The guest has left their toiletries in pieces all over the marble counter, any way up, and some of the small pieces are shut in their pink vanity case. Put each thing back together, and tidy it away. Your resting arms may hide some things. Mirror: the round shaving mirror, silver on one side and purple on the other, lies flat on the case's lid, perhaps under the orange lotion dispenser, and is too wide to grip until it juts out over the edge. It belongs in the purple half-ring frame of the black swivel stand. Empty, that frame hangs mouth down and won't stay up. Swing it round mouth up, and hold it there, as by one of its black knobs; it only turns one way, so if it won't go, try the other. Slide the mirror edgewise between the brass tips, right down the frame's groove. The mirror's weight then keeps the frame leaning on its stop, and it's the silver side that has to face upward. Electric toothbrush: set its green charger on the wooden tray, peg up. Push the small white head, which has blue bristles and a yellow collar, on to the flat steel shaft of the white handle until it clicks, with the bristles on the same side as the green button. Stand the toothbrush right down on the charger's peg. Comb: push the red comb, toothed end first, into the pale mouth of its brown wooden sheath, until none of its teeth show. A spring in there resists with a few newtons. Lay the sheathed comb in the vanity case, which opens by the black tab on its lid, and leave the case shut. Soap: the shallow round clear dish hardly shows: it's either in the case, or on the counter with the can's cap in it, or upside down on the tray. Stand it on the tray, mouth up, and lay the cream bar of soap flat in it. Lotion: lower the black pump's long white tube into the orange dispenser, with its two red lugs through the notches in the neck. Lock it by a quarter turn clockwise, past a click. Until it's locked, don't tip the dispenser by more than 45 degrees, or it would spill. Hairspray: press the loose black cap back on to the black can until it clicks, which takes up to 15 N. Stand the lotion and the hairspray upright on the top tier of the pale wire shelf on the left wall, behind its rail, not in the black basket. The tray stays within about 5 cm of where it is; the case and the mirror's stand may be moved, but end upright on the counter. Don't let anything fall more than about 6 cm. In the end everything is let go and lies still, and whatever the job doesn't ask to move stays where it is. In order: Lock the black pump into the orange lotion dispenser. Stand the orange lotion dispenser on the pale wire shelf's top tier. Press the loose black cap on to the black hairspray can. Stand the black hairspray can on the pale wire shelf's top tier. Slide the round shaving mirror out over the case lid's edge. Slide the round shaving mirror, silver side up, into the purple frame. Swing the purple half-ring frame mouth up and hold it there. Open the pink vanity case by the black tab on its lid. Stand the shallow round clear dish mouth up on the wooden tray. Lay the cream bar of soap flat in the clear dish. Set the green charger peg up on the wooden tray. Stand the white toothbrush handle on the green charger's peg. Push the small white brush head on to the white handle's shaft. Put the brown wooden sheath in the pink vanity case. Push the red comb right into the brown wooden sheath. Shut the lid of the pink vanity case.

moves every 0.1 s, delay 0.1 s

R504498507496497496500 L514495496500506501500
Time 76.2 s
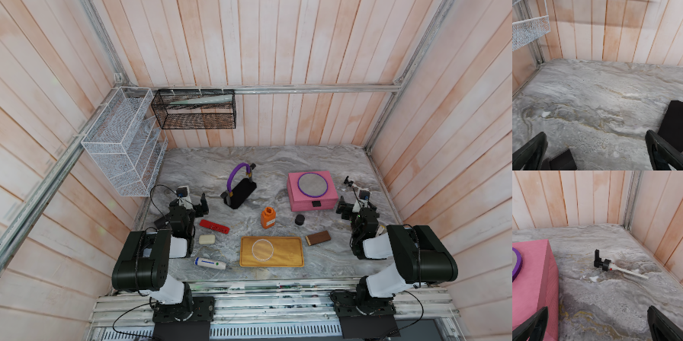C551 R601698372522526594598496478092 L433694375492522597599495509093

R508495513492494492500 L528489491500513501500
R510492516491492490500 L532486489500515502500
R509489519490490488500 L540484487501519502500
R506496519486488487500 L543489486500521503500
R504501516486489489500 L538496486498519503500
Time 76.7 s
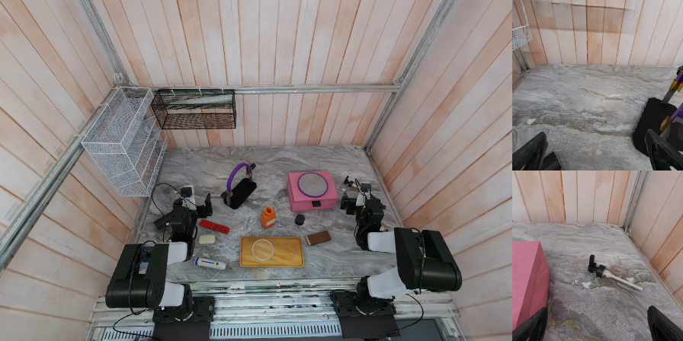C551 R605695378520532593598486484092 L442690372505520598600495496093

R503501517485488489486 L540497484498520503494
R503503517483488488486 L542497483499521503494
R503502515485489490492 L538498484500519502500
R503506516484489490492 L540500483500521502494
R503513514481489490492 L542500482501522502494
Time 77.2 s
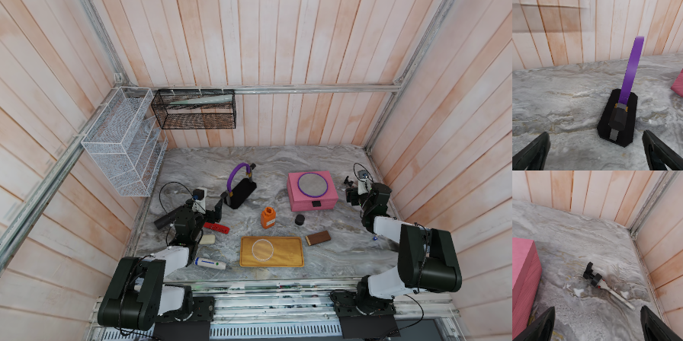C551 R607692386514543589596472499078 L456688367527522594596496473086

R502513512483490491495 L537498484501520502500
R502510513483490491492 L539498484502520501494
R502511513481489491492 L541498483503521501495
R502510512483490492495 L539499485503519501500
R501511511482490492492 L541501485504520501500
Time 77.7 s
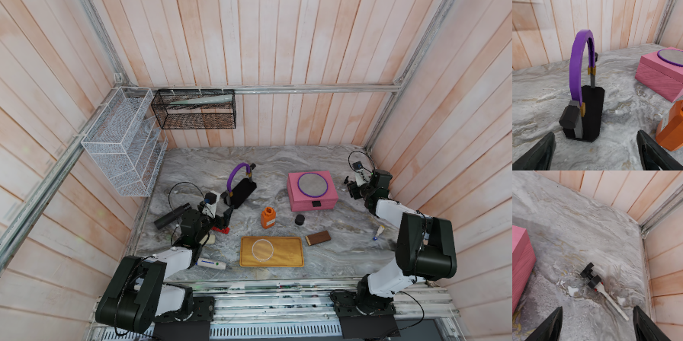C551 R609694393509557581591462516065 L470690362548523584587496451076

R500514508481490493492 L542501486505520500500
R500514508482491494495 L539498488506519500500
R500514508482490494492 L541495489507520499500
R498515506481489494492 L543491491509520498500
R498514506481490494495 L544490493509520498500
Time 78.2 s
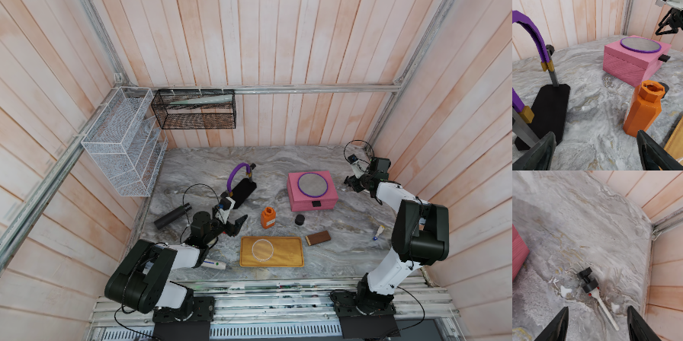C551 R610696400507570571585458533053 L485695356566525571574496433076

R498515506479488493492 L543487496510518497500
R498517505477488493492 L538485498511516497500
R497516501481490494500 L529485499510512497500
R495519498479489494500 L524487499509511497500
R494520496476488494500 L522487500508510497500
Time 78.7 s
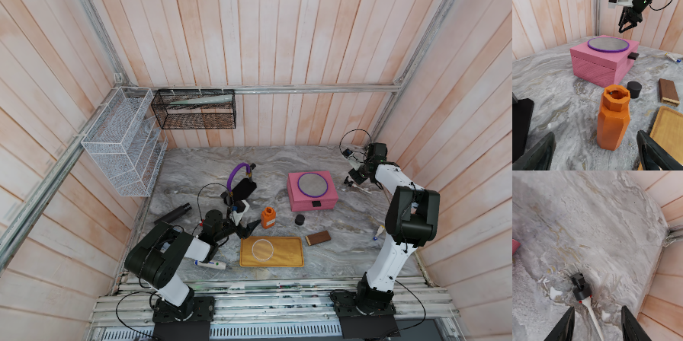C551 R611698407505582557577460550043 L498697354578522558560497420076

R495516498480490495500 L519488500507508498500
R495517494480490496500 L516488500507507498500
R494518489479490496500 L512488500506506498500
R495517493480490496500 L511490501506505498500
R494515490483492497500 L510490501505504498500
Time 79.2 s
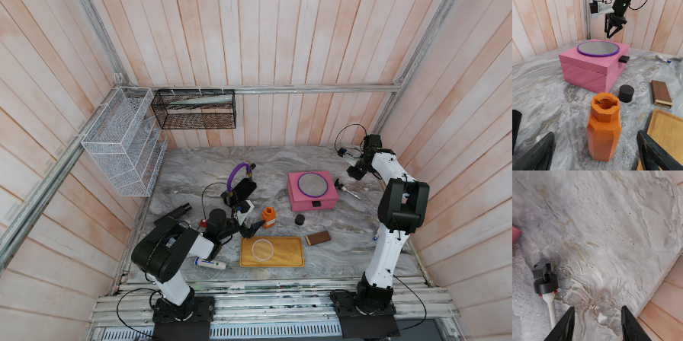C551 R611701411504590542568466565043 L502697354582520554555498416076

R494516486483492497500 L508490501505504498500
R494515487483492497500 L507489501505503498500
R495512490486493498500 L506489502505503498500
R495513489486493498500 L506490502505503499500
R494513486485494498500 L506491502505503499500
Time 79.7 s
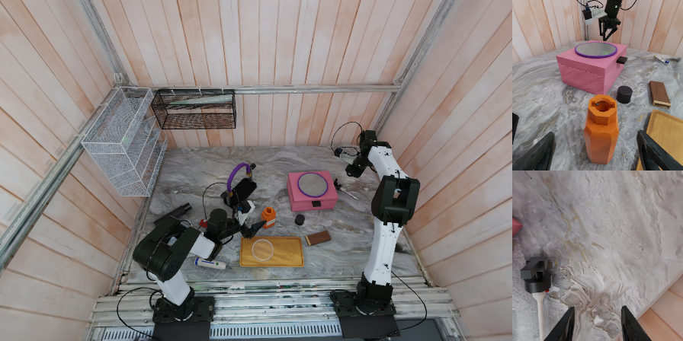C551 R610704412504595532561472574043 L503697353583520553554499416076

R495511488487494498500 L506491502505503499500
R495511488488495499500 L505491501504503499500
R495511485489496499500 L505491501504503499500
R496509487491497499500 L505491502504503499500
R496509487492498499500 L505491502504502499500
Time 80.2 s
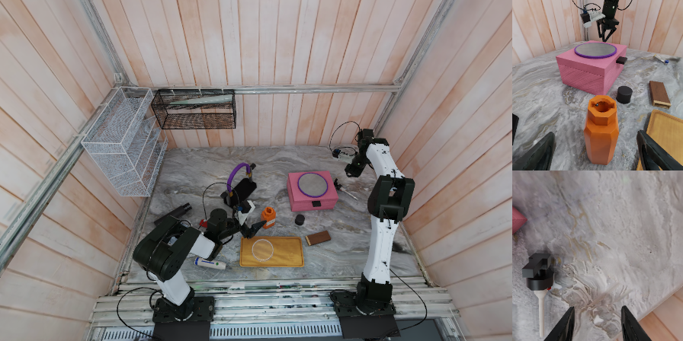C551 R610705412504597526558477578043 L503697353583519552554499416076

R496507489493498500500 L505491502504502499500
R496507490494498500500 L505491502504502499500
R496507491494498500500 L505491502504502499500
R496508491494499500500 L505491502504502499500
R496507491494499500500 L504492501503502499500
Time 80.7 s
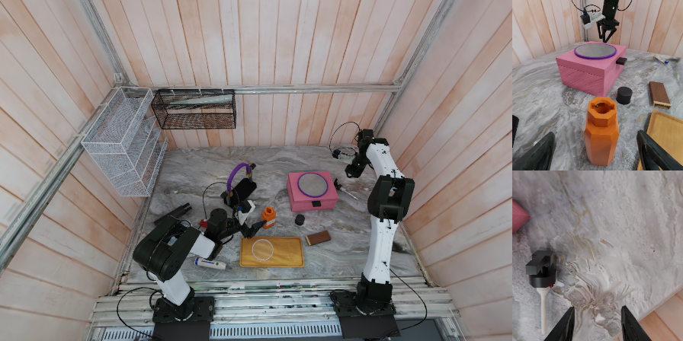C551 R610705412504597524557478579043 L504696354583519552553500415076

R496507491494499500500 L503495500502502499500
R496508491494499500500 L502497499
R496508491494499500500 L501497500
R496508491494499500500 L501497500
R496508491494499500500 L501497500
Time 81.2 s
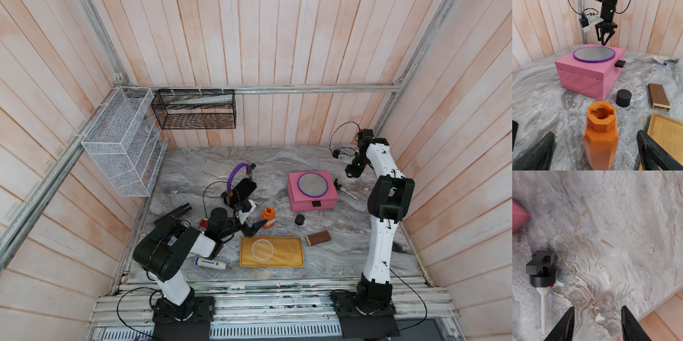C551 R610705412504597524557478579043 L504695354584518551552501415076

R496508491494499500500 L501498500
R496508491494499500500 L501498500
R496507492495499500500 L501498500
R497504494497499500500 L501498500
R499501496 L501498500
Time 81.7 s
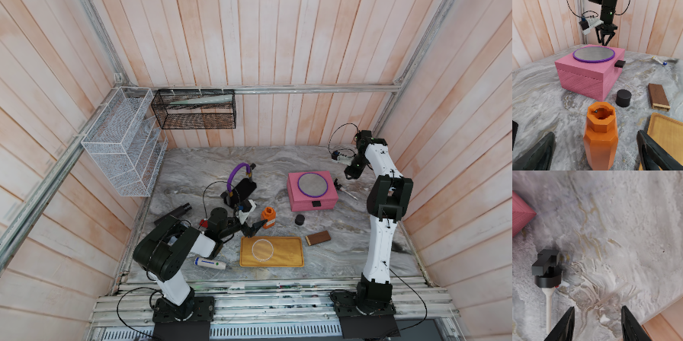C551 R609707410504598521557481580043 L504695354584518551552501415076

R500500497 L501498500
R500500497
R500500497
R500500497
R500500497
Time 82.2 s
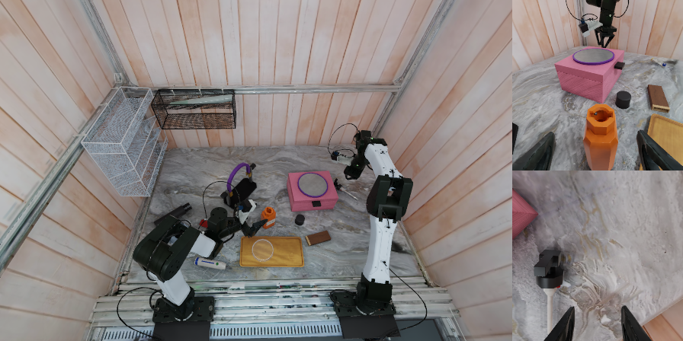C551 R609707410504598520556481580043 L505694354584517551552501414076

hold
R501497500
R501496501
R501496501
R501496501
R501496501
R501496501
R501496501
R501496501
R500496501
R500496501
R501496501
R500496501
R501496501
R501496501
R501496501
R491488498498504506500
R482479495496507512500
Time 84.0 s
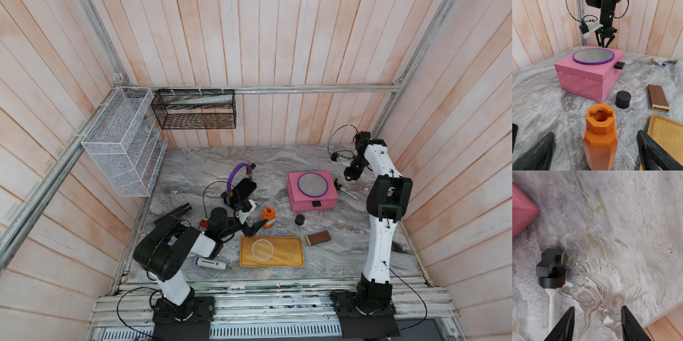C551 R609708409504598518556483581043 L505694354584517551552501414076

R473484493494510517500
R467500489492510519500
R468517485489509519500
R474525488490507517500
R481526491492507515500
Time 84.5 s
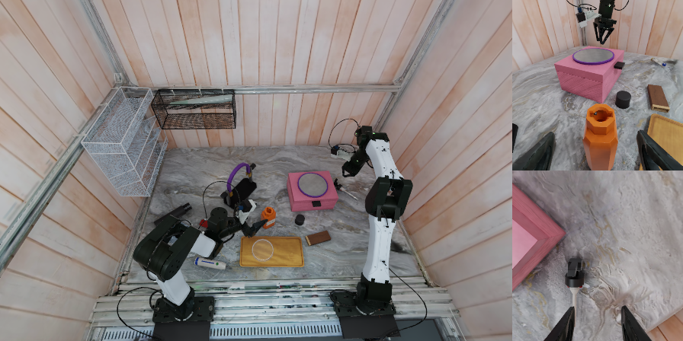C551 R602701408492598517565492576043 L505694354584517551552501414076

R486525493493506513500
R490521498495505510500
R492517501497504509500
R493518501498504509500
R493519501497504509500
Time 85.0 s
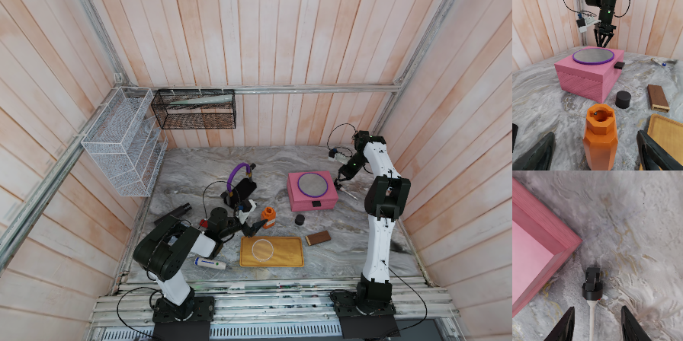C551 R598706406483598512568503573043 L505694354584517551552501414076

R494516501498504508500
R496513502498504507500
R496513501498504507500
R497512501498503506500
R498512500498503505500
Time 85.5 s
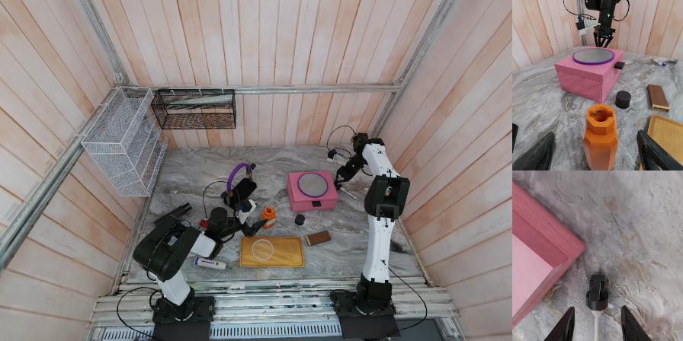C551 R596708406479597511569507572043 L505694354584517551552501414076

R499511500498503505500
R499511500498503505500
R500509501498503504500
R500509500498502504500
R499509500498502504500
R499509500498502504500
R500509500498502504500
R499509500498502504500
R499509500498502504500
R500509500498502504500
R500509500498502504500
R499509500498502504500
R499509500498502504500
R499509500498502504500
R500509500498502504500
R500509500498502504500
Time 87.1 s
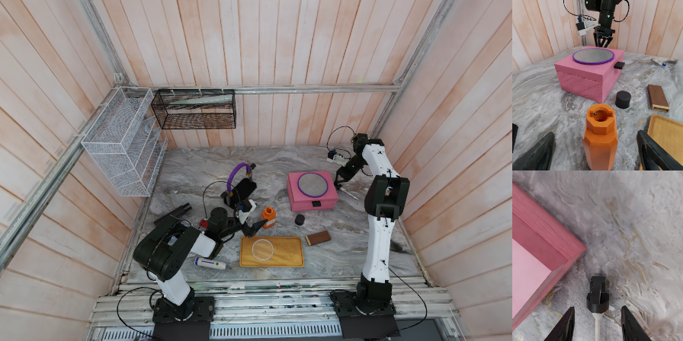C551 R596709406478597511569508572043 L505694354584517551552501414076

R500508500498502504500
R499506501499502503500
R499505501499502503500
R499505501499502503500
R499505501499502503500
R499505501499501503500
R499505501
R499505501
R499505501
R499505501
R500505501
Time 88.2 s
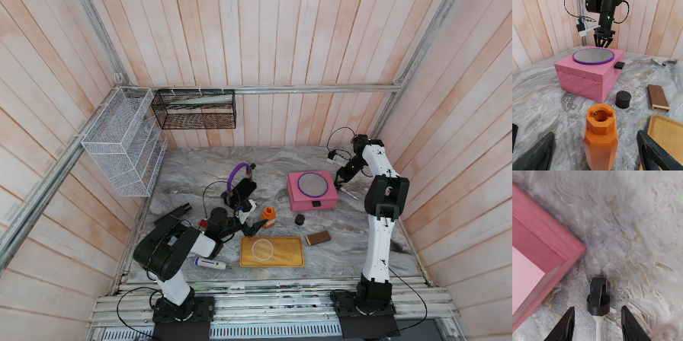C551 R596710406477597510570509571043 L505694354584517551552501414076

R500504501
hold
hold
hold
R497512503 L506509502500501500500
R495522504 L511517504500502500500
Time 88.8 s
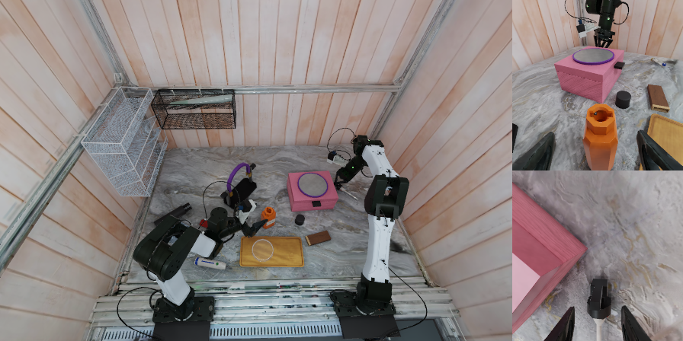C551 R596711406475596510570511571043 L505695354584517551552501414076

R494528504 L514520505501503500500
R495524502 L510508504503502499500
R496518503 L508499505505502497500
R496512503 L508497505505502497500
R495510502 L509502504504502498500
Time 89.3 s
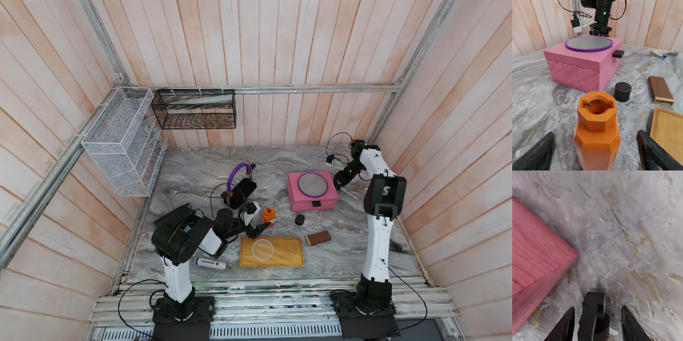C551 R596718406475596510570511570043 L509703355585520548549500413076

R494510501 L508503501503502498500
R494509500 L507501500503502498500
R494509499 L506500502503501498500
R494508498 L506500503503501498500
R494506499 L506501503
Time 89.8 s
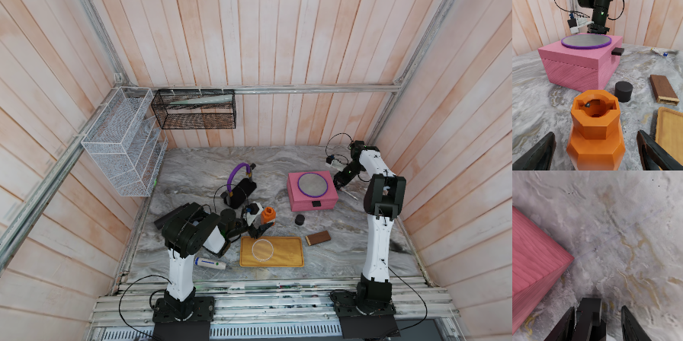C551 R596719407475596511571510570043 L511706356586519547548500412076

R494505499 L504500502
R494505498 L503498501
R494505499 L501496500
R494504499 L501496500
R494504499 L500497500
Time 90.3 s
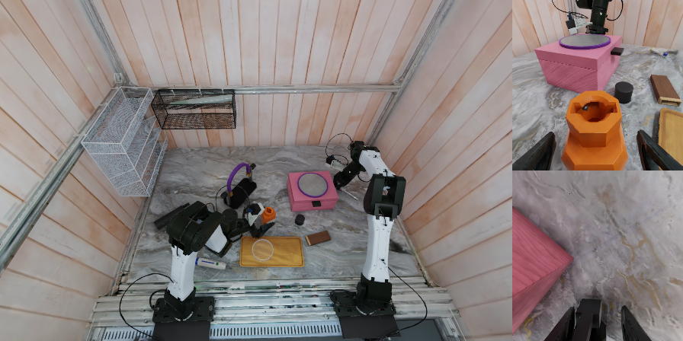C551 R596720407475596511571510570043 L513707357587518546547501412076

R494504499 L500498501
R494504499 L500498501
R494504499 L500498500
R494504499 L500498500
R496503498 L500498500
R498502498 L500498500
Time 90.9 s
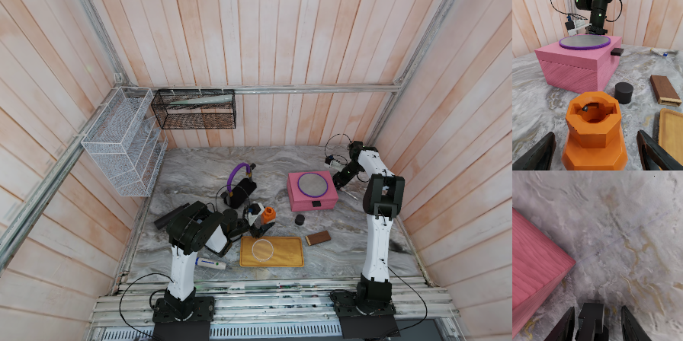C551 R595720407475596510570511570043 L513707357587517546547501412076

L500498500
L500498500
hold
hold
hold
hold
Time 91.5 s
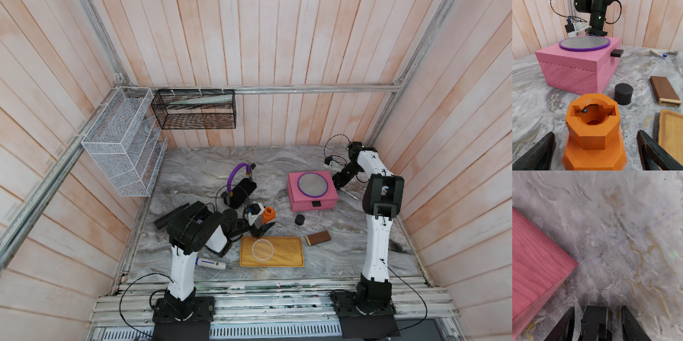C551 R594721407475596510570511570043 L513706357587517546547502412076

hold
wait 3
R499499501
R497499502
R497499502
R497499502
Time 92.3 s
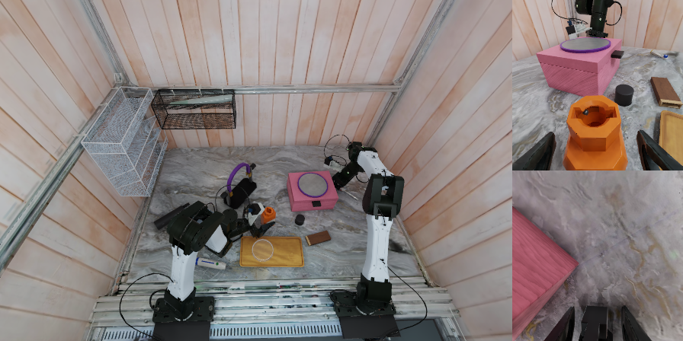C551 R594721407475596510570511570043 L513706357587516547547502412076

R498499502
R498499502
R498499502
R499499502
hold
hold
R499499502
hold
R499499502
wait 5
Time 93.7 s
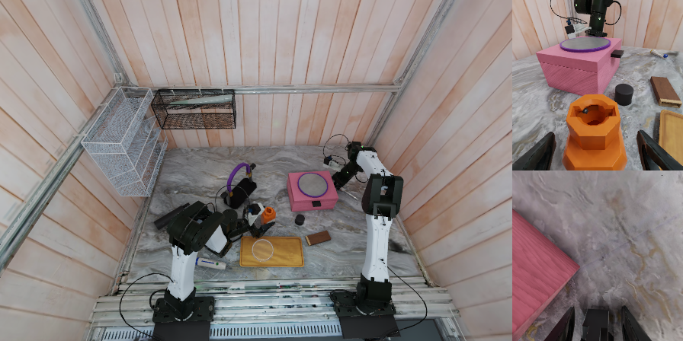C551 R594721407475596510570511570043 L513706357587516547547502412076

hold
hold
hold
R500500499500500500460 L500500500500500500460
R500500499500500500460 L500500500500500500460
R500500499500500500479 L500500500500500500460
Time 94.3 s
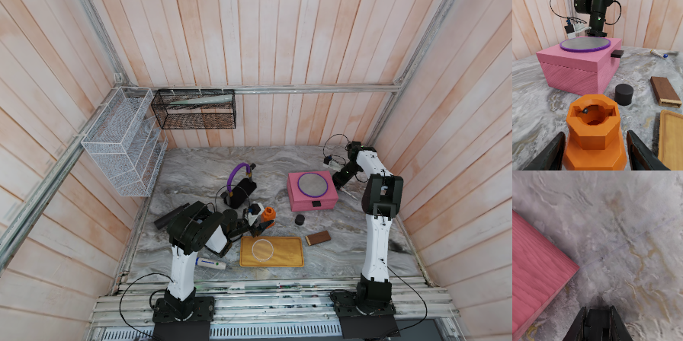C551 R594721407475596510570511570021 L513706357587516547547502412050

R501500499500500500481 L500500500500500500460
R500500499500500500481 L500500500500500500460
R500500499500500500481 L500500500500500500460
R501485498 L499493499
R501470498 L499486498499501501490
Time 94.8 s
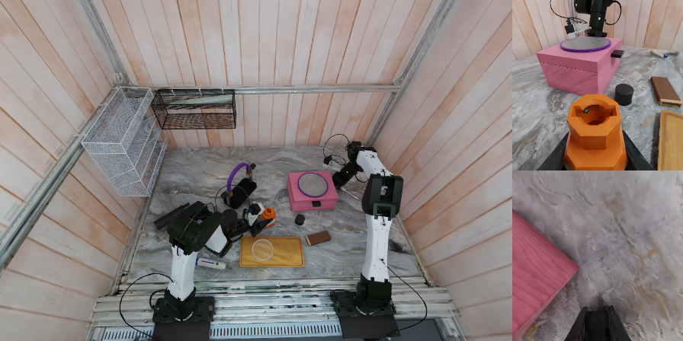C551 R593721407475596510570511570020 L513706357587516547547502412042

R501470498 L499486498
R499463494502500501490 L499487499
R497461486503501503490 L500487501
R497455485504501504490 L501487501
R496442485509502506490 L501487501502501498490
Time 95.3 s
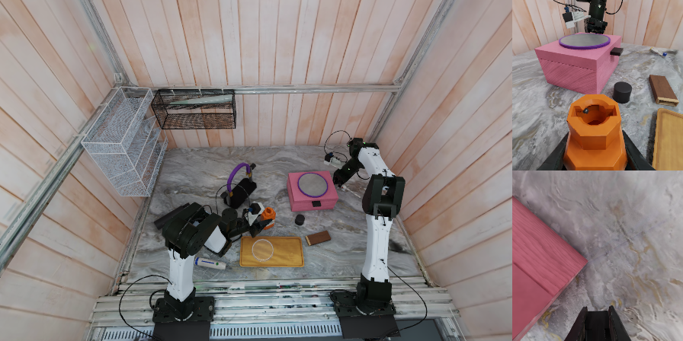C551 R593714406473596509570513570020 L512706356586520546547500412042

R496436486513503507490 L501487501502501498490
R494437483514504508490 L501487501503501498490
R498450491513503506490 L501487501503501498490
R498452493514503507490 L501487501503501498490
R497453491514503508490 L501487501503501498490
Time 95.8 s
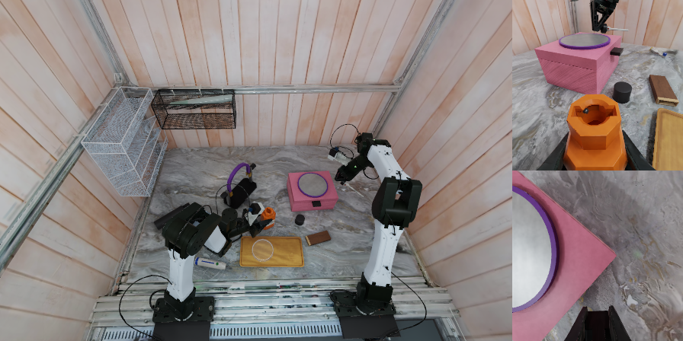C551 R589697399466592518571512570020 L512706356586520546547500412042

R495449485515504510490 L501487501503501498490
R497452491514503507490 L501487501503501498490
R495449492516503508490 L501487501502501498490
R493450490516502509490 L501488501503501498490
R491450484515502511490 L501488501503501498490
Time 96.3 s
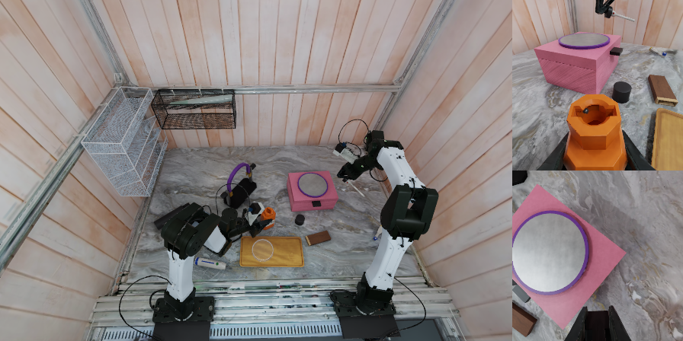C551 R587685394459586529572511569020 L512705356586520546547500412042

R494455489514502509490 L501490501503500498490
R490446485517502511490 L501474501503500498490
R485439479518501514490 L501458501503500498490
R480431470520500518490 L503448497504504498490
R477422468523500520490 L505450493504507498490
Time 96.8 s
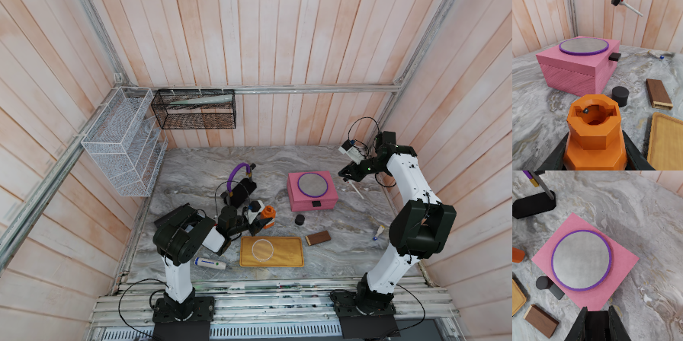C551 R583670386449576540572513568020 L512699356587519546547500412042

R476430470522499520490 L509468488501512499490
R477440474519498518490 L511481484500515501490
R479449478517497517490 L512485482500517501490
R486463486513498512490 L510485486502514500490
R484463484513497512490 L511479486504515498490
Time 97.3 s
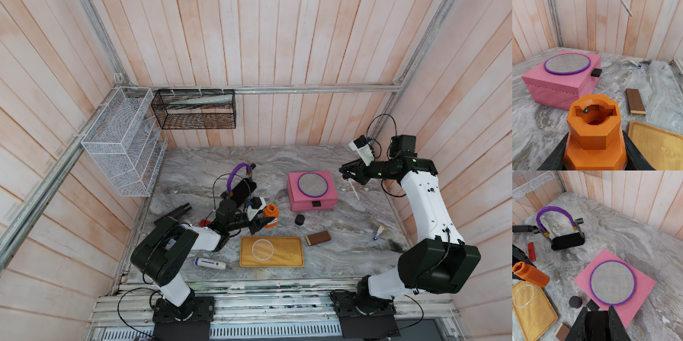C551 R574650374434555552569515571020 L514690350592520533534498406042

R482460481514497512490 L512477484505516498490
R478456476515496514490 L513474481505518498490
R483460480514497511490 L511476486506514497490
R480460480515495511490 L510476485506515497490
R478462479515494512490 L511478482505516498490
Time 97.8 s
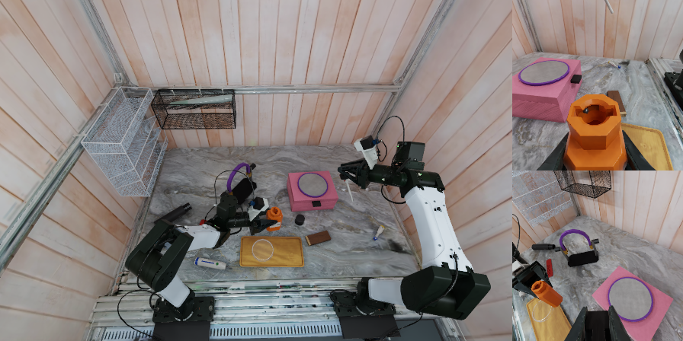C551 R569640366427540555565518574020 L517686345596519518519497402042

R474462474515494513490 L513476479505519498490
R480465480514495510490 L511476483505515497490
R479463479515495510490 L510477482504516497490
R478464478515494511490 L509479480503517498490
R473465473515493512490 L511477478504519498490
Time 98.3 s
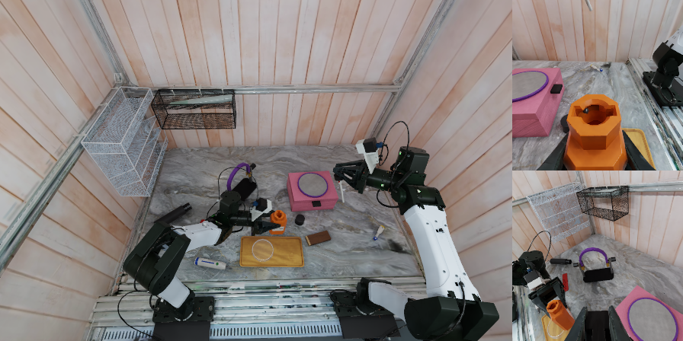C551 R560631358419524553558520579020 L520682339598519502503498400042

R481467479514495510490 L509478482504515498490
R480465479516496510490 L506477486504511498490
R477466478516496511490 L503476491503508498490
R471467473516494512490 L502472494503506498490
R482468481515498510490 L503475495503505497490
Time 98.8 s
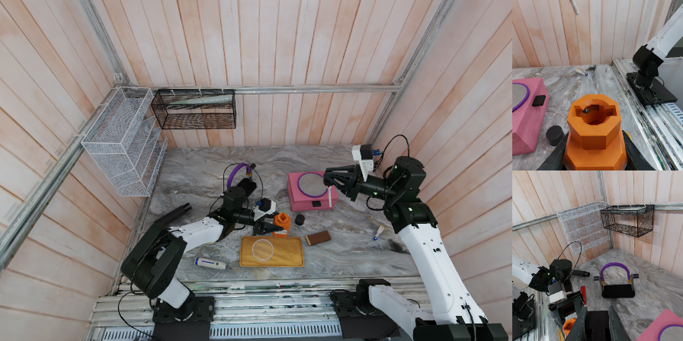C551 R549625348411509545545520587020 L522677334598519490491499400042

R483468483516499510490 L502481496503505498490
R480471483516499511490 L502487496502504498490
R472473478516496513490 L502489497502504498490
R470474478517496514490 L502488498502503498490
R470473481518496514490 L503488498503503498490
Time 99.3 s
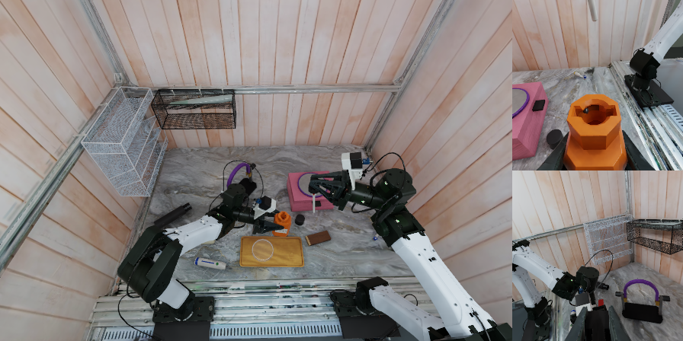C551 R536621339405496532531517594020 L522675334598519489489499401042

R473474484518497514490 L503488498503503498490
R486476493515501512490 L503487498503503497490
R490482500514502511490 L503487499503503497490
R491485502514501510490 L503487499503503497490
R488488501513499510490 L503486499503503497490
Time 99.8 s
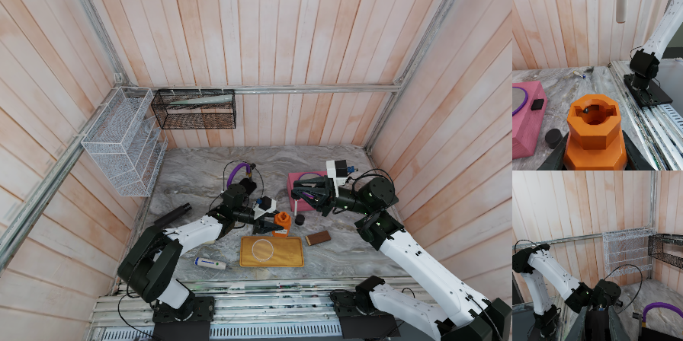C551 R525620333403485520518510598020 L522675334598519489489498401042

R490489500512499509490 L503487499503503497490
R495485499512501509490 L503487499503503497490
R501483497511502508490 L503487499503503497490
R505485497510503508490 L503487499503503497490
R507488498508504507490 L503487499503503497490
